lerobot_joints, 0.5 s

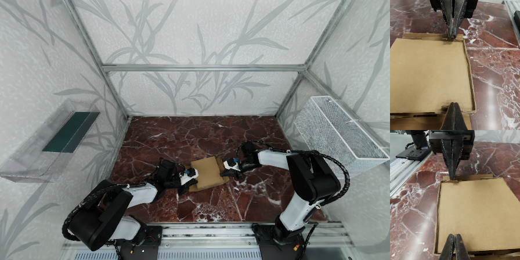R joints 15 105 52 -30 -64 -83, 252 -85 72, -19 88 -43, 98 20 -2, 0. L joints -28 85 20 25 42 26, 215 57 64, 18 -86 -48, -97 -23 4, 0. Camera -49 60 798, 64 0 -77, -1 -100 0
{"right_j1.pos": 14.5, "right_j2.pos": 105.5, "right_j3.pos": 51.7, "right_j4.pos": -30.4, "right_j5.pos": -64.1, "right_j6.pos": -83.2, "right_grip.pos": 0, "left_j1.pos": -28.0, "left_j2.pos": 85.1, "left_j3.pos": 19.8, "left_j4.pos": 25.5, "left_j5.pos": 41.5, "left_j6.pos": 26.5, "left_grip.pos": 0}

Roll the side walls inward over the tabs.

{"right_j1.pos": 14.6, "right_j2.pos": 105.2, "right_j3.pos": 51.7, "right_j4.pos": -30.2, "right_j5.pos": -64.4, "right_j6.pos": -83.0, "right_grip.pos": 0, "left_j1.pos": -28.2, "left_j2.pos": 85.2, "left_j3.pos": 20.6, "left_j4.pos": 28.1, "left_j5.pos": 42.4, "left_j6.pos": 26.1, "left_grip.pos": 0}
